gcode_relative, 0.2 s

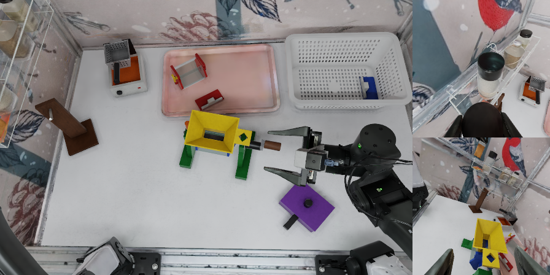R 219 -75 301, 18 98 -6, 89 -13 44, 70. L 237 476 477, 69 58 -43, 64 -77 1, 41. Camera -11 7 905, 40 8 -91, 2 -100 -8

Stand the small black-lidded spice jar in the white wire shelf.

T1 G91 G1 X0.0 Y0.0 Z0.0 A0.0 B0.0 C0.0 S70.4
T2 G91 G1 X7.5 Y21.2 Z-0.9 A0.3 B0.0 C0.2 S0.0
